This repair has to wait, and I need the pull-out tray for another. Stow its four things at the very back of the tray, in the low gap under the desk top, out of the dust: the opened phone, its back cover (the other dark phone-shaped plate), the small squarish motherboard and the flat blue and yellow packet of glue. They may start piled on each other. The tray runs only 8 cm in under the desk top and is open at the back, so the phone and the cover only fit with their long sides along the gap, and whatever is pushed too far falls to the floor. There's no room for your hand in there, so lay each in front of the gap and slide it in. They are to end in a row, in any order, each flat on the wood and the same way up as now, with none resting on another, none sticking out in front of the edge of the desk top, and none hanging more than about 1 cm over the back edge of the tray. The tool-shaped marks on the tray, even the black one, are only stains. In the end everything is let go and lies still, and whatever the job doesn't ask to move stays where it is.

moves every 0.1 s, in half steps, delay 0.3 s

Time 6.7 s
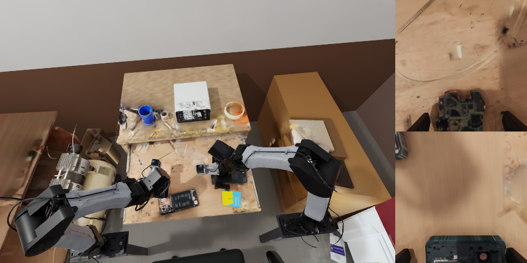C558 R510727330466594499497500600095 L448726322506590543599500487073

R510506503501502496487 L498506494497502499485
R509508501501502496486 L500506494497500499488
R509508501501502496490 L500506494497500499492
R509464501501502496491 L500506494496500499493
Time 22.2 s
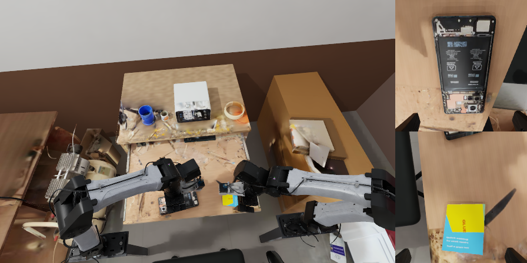C558 R528712305459591500502501600094 L470710304497600498525499403094

hold
hold
hold
hold
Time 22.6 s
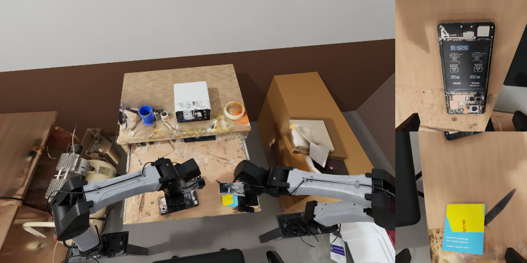C558 R528712305459591500502501600094 L471709304499600500524500403094

R494512506502504499500 L504520501499498498500
R491526510505508496500 L510540503501498496500
R487544513504510492495 L507568502
R486562515502514487495 L502592499499500498500
R491568516499516485495 L496598495497500503500
R494566515498514488500 L494598496496500506500
R499552509497510492500 L494580494496500506500
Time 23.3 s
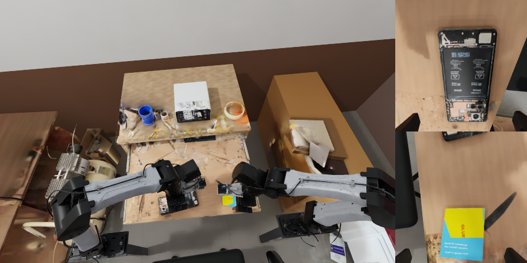C558 R526715305460591502502499600092 L472712305502600502524501403094

R500540506499506496500 L491562492496500506500
R500528506499506498500 L491546492496500506500
R500522506499506498500 L491542492496500506500
R502520506499506496500 L486540490494500508500
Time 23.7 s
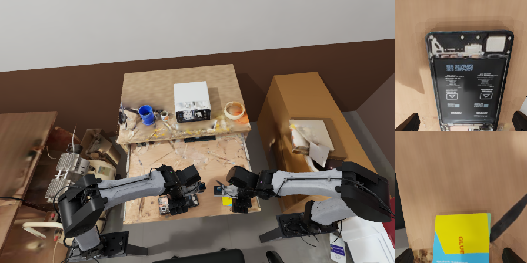C558 R526724306465594502505500600089 L472722305502600502524501403094

R504520505499506496500 L483538487492500509500
R505518502498506494500 L481536488493500511500
R507516502498506494500 L481536488493500511500
R505514502498506494500 L481536488493500511500
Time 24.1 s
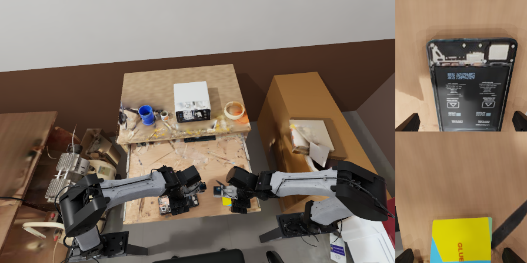C558 R525725306464593503505499600089 L473723305504600503524502403094

R506514504498506494500 L482530489494500508500
R505514502498506494485 L489516491496500506489
R505512502499504496485 L497504497498500501489
R503506503499504498478 L499502498498498501482
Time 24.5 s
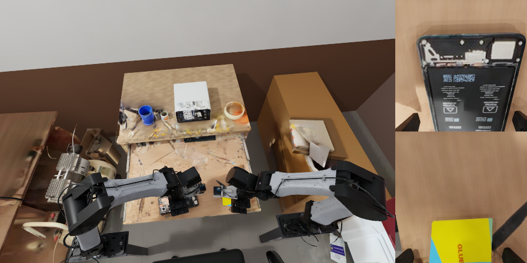C558 R525726306464593503505499600089 L472726305501600501524501403094

R504506505501502497486 L499502498498498501488
R505506502501502496488 L499502498498498501484
R505506502501500496494 L499502498498498501489
R505506502501500496495 L499466498498500501489
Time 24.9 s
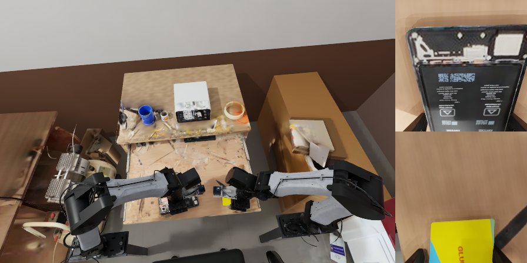C558 R525727306465593502507501600065 L471727304499600501524501403076

R505504502501500497495 L499430498500500500490
R506468500501500497505 L502432499
R506432500 L508438504
R506434500 L510450505504500492490
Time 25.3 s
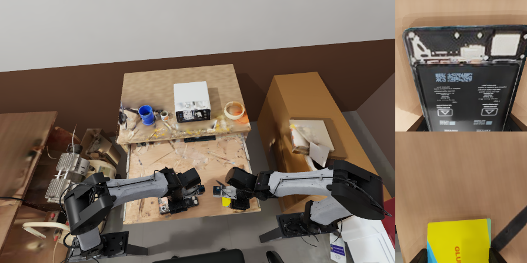C558 R525727306465593502507501600061 L470727304498600500524501403073

R497440499 L510458505504500492490
R499464496 L508458525503504490490
R500478494 L507458544505510490490
R494476508498490505500 L496460575505516490490
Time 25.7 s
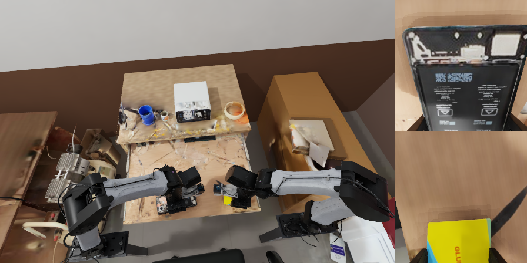C558 R526722307467594504508499600061 L469724303495600498524500403073

R489472525496482508500 L479468600504518492490
R489470561499478509500 L466474622502520495490
R492476587499472509500 L459484633501522497490
R502484611498470505500 L455496634500524500490
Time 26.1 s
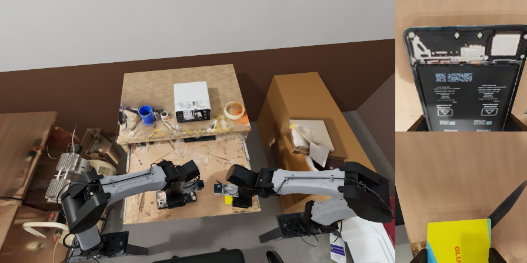C558 R527721307469595503508499600061 L469721307497600499521500402073

R507488625498468505500 L452498633499524503490
R509486630498468505500 L457504621500522500490
R511488630498470505500 L460510611500518500490
R511496617498472505500 L470522580500514500490
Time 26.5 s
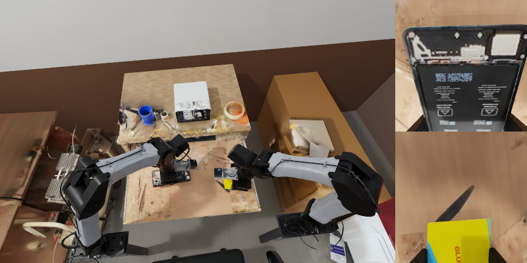C558 R528719325468595502504499600061 L462718331500600501516501401073

R512504604496476506500 L480530558500510500490
R508516571496480506500 L491524524500506500490
R504522547496484506500 L501516508500504500490
R499520509495488504500 L506504504
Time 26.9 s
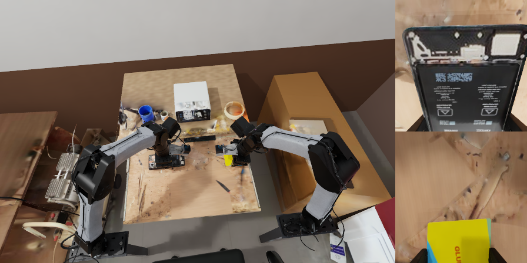C558 R530719351468595502498497600061 L455721349500600501512501401073

R494514489493492504500 L506502504
R491502486494494506500 L504502505
R491500486494494506500 L503502503
R491500486494494506500 L503502503
